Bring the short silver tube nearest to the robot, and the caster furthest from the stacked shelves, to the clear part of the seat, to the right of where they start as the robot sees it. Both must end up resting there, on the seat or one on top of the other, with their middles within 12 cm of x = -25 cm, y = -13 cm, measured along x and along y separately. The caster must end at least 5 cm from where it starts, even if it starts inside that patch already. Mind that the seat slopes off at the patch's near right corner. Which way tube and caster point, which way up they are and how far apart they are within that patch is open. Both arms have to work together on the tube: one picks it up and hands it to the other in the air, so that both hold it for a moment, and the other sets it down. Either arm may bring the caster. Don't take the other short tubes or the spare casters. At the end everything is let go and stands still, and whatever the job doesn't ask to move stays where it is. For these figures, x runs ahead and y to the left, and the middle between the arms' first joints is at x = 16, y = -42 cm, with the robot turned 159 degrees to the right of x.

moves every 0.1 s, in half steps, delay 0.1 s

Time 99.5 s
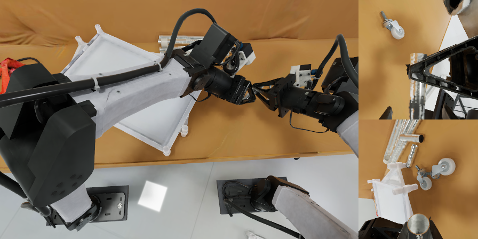C569 R557606317448559562549580465019 L551606308583555496541433438053

L514510505
L510508507
L506506505
L503502506
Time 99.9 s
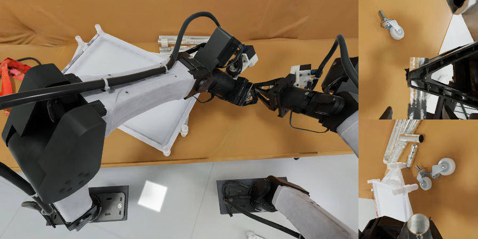C569 R557606317448559562549580465019 L553607308583556496542433438053

L502502507
L502502507
L500502506
L500502506
L500502506
L500502506
L500502506
L502502504
L500502503
hold
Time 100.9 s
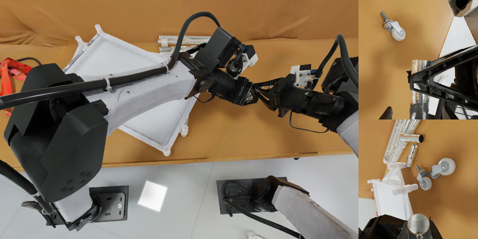C569 R557606317448559562549580465019 L553608309583556497542434438053

hold
hold
L500500500500500500460
L500500500500500500460
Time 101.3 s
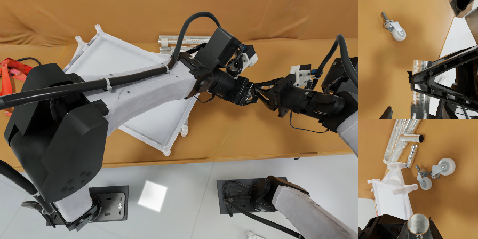C569 R557606317448559562549580465019 L553608309583556497543434438042

L500500500500500500470
L499500501499498501482
L499500501499498501482
L499500501499498501482
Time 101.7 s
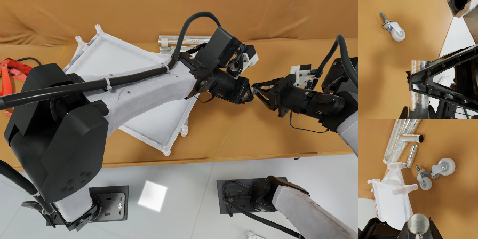C569 R557606317448559562549580465019 L553607309583556497542434438019

hold
hold
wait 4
R500500500500500500525
R500500500501500499525
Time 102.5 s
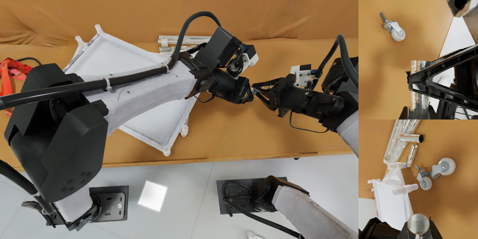C569 R557606317448559562549580465021 L553607309583556497542434438019

R500500500501500499518
hold
hold
hold
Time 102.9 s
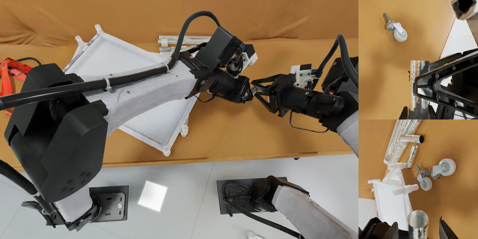C569 R557606317448559562549580466042 L553607309582557498544433440019

R522484485500504500500
R544468473500508500500
R539464479504506498500
R549452497512508492500
R559452498511514494500
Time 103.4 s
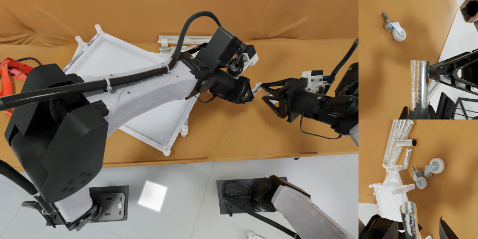C569 R563604313451560564545580459042 L553607309583556498543434439019

R562456497510516495500
R567456502510518493500 L507514498507502507490
R571460503508520494500 L515528495512504514490
R562464503507518495500 L518530498515502516490
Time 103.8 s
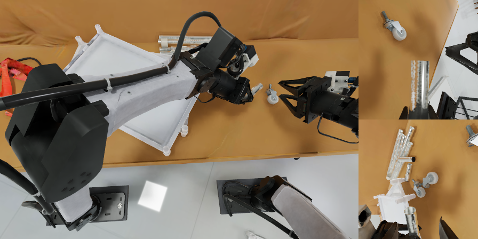C569 R574599313461559571541580456042 L554608309582558497544435438019

R567472502504520496500 L528532499521502519490
R574476500501522499500 L534534501525502523490
R565480500501520499500 L531528504526500522490
R569480499500522497500 L531532504528500523490
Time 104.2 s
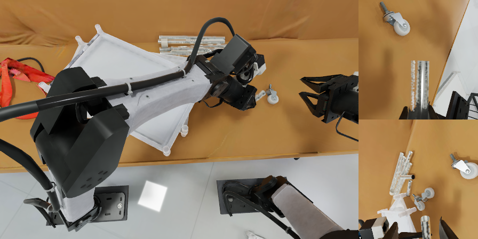C569 R586595313472558577536580453042 L558614306575566498548444432019

R576480497500526497500 L534534507528500526490
R575482498500526497500 L532528510528500523490
R578484495500528497500 L534532507529500524490
R585484494500530497500 L534534507529500527490
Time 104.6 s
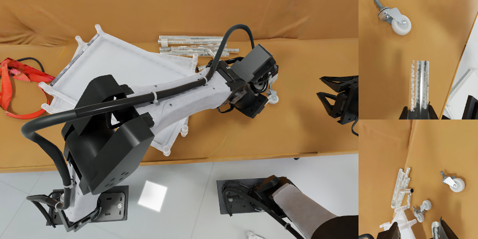C569 R597593312483558580531580449042 L564619305566575504551458425019

R579484494500526497500 L530528509528500523490
R549488497499516499500 L534534507529500524490
R525492499499508499500 L536540508532500530490
R514492502 L540548507537500534490
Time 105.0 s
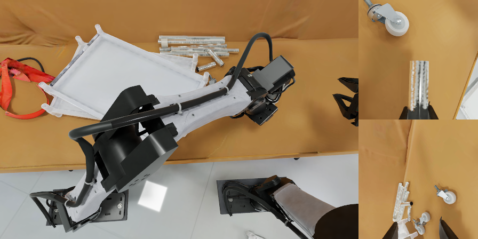C569 R606592311492558581525580446042 L570625304556582510553474419019

R514492502 L537552507537502534490
R514492502 L523538510529500524490
R514492502 L512532519522496515490
R511492502 L504524520517494508490
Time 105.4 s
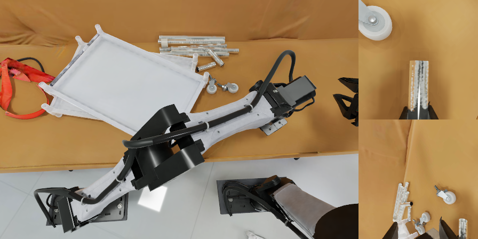C569 R606592311492558581525580446042 L576633301544588518551492415019

R511490502 L504524517513494507490
R510492501 L503526514512496505490
R510494501 L505524510509496505490
R509494502 L503520506507496504490
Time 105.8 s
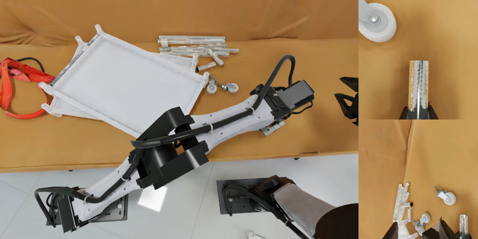C569 R607592311493558581525580445042 L576637303541588523553497415019

R507496501 L502520504506496503490
R507496501 L499524501504498504490
R507496501 L494530500503498506490
R507496501 L490534499502496507490
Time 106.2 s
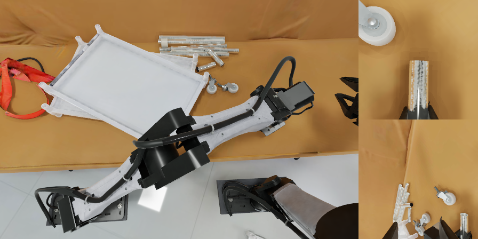C569 R607592311493558581525580445042 L577637304542588524552498415019

R507496501 L489534498502496507490
R507496501 L489534498502496507490
R507496501 L487534496500496508490
R504496501 L486534495500496508490
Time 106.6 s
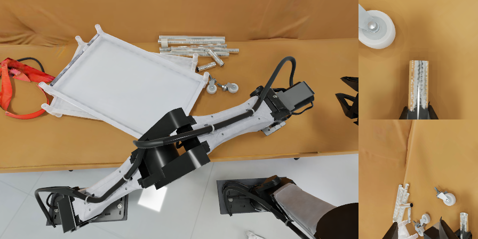C569 R608592311494558581525580445042 L578637304543587524552498415019

L484534496500496508490
L484534496502496510490
L484534496500496511490
L484534496500496511490
L486534495500496508490
L486534495500496508490
L484534496499496510490
L484534496499496510490
L486534495500496508490
L486534495500496508490
L484534496499496510490
L484534496499496510490
L486534495500496508490
L484534496500496508490
L484534496499496510490
L483534495499496510490
L484534496500496508490
L484534496499496510490
L483534495499496510490
L486534495500496508490
L484534496499496510490
L483534495499496510528
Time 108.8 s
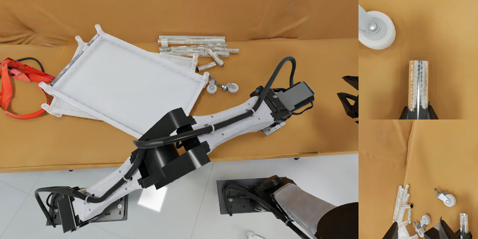C569 R608591311494558581525580445042 L578637304543587524552498415019

L484534496500496508528
L484534496500496511520
L482536499500496511500
L482534499500496511500
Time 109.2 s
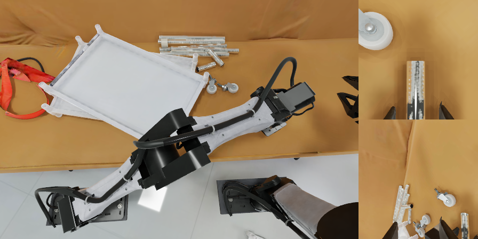C569 R608591311494558581525580445042 L578637303544587524552498415045

L482534499500496511500
L489486500500498506500
L496438504500498500500
L492398500
L493370502505498491500
L461374486504498493500
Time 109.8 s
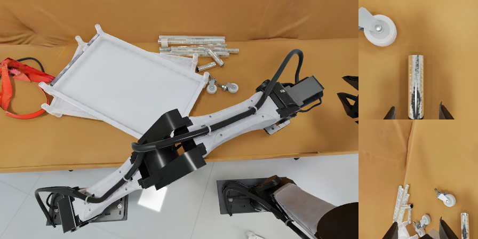C569 R608591311494558581525580445042 L576631302540589522552498415045

L447356478508498488500
L439366474508498488500
L445392477507498490500
L461446486504498496500
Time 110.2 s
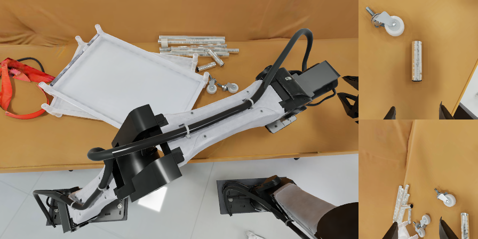C569 R608591311494558581525580445042 L569614299542587523552498414045

L474484493
L484498496
L487492499
L489486500
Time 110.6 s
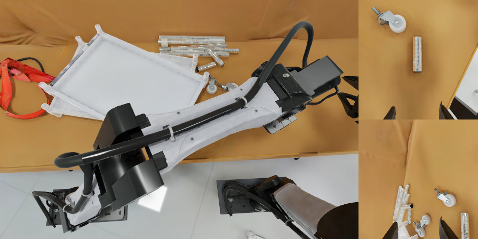C569 R608591311494558581525580445042 L566611297543587523551498414045

L490486499
L490486499
L490484499
L490484502
L490484502
L492484500
L490484499
L492484500
L490484502
L490484502
L490484499
L490484499
L490484499
L492484500
L490484502
L492482500
L492482500
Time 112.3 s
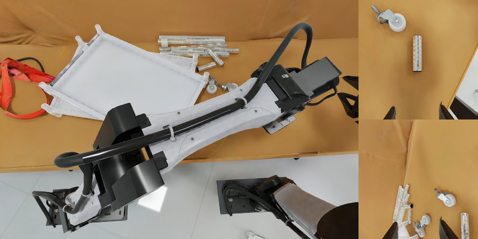C569 R608591311494558581525580445042 L566612297542588523551498414045

L492480500
L493480502
L493478502
L493478502
L493478502
L493478502
L493478502
L493478502
L493478502
